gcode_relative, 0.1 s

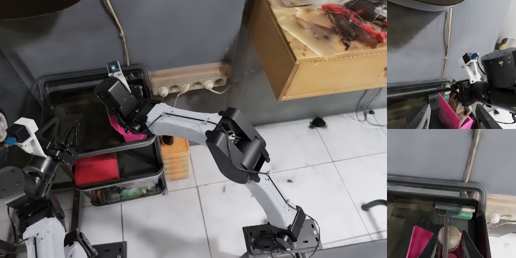R 450 154 168, 87 20 -46, 22 -98 0, 29. L 280 269 262, 92 -38 11, -40 -90 20, 57. Camera -121 18 848, 52 -8 -85, -12 -99 2

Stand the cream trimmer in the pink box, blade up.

T1 G91 G1 X-0.3 Y-0.4 Z-1.3 A-0.3 B0.3 C-0.1 S48.4
T2 G91 G1 X0.0 Y0.0 Z0.0 A0.0 B0.0 C0.0 S57.4
